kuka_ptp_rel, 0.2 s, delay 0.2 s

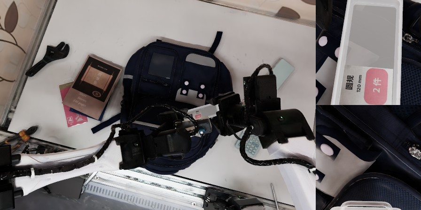R joints 20 86 65 -53 -19 79, 277 -144 134, 13 41 -90, -81 -48 -34, 64. L joints -66 95 57 -7 -21 7, 238 -70 129, 60 -46 -65, -77 -53 -34, 41. Camera 154 1 749, 16 4 -99, 24 -97 0

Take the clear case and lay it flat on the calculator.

R: PTP_REL {A1 -0.06, A2 -0.04, A3 -0.04, A4 -0.05, A5 -0.04, A6 -0.09}
R: GRIP(65.1)
L: GRIP(36.6)
